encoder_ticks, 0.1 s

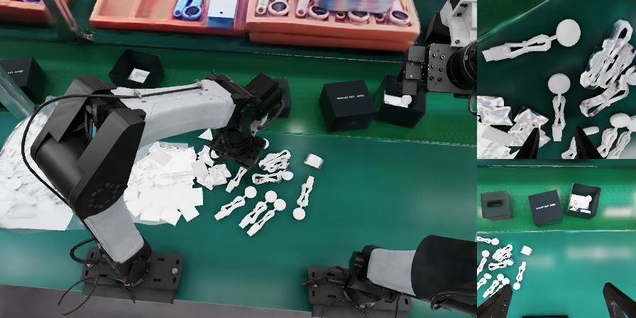R joints -14 77 98 -84 -6 -12, 275 -276 317, 47 0 -88, 0 -100 0, 95. L joints -40 98 63 -49 -1 -15, 252 28 62, 11 -6 -99, -42 -91 1, 38. Camera -104 2 717, 48 4 -88, 9 -100 0
1891,2922,3159,1097,1976,1911,95,1596,3160,2770,1495,2032,1882,38

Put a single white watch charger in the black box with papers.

1891,2922,3159,1097,1976,1911,95,1597,3162,2767,1498,2031,1882,37
